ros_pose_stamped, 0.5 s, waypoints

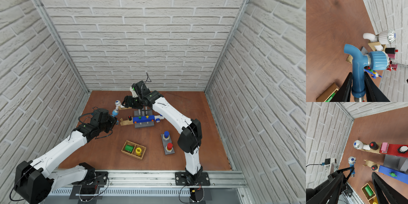R 358 87 268, 31 69 -66, 34 -72 -60, 63. L 302 185 171, 69 -19 -70, 52 -54 66, 24. Camera -140 -73 889, 64 1 -77, 1 -100 0
right_pose: {position: {x: 0.3579, y: 0.0868, z: 0.2681}, orientation: {x: -0.905, y: -0.104, z: -0.210, w: 0.356}}
right_gripper: {position: 0.0630}
left_pose: {position: {x: 0.3021, y: 0.1846, z: 0.1705}, orientation: {x: 0.827, y: 0.406, z: 0.291, w: 0.256}}
left_gripper: {position: 0.0240}

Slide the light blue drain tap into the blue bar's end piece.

right_pose: {position: {x: 0.3579, y: 0.0868, z: 0.2681}, orientation: {x: -0.906, y: -0.105, z: -0.207, w: 0.353}}
right_gripper: {position: 0.0634}
left_pose: {position: {x: 0.3205, y: 0.1128, z: 0.2085}, orientation: {x: 0.767, y: 0.424, z: 0.375, w: 0.303}}
left_gripper: {position: 0.0000}
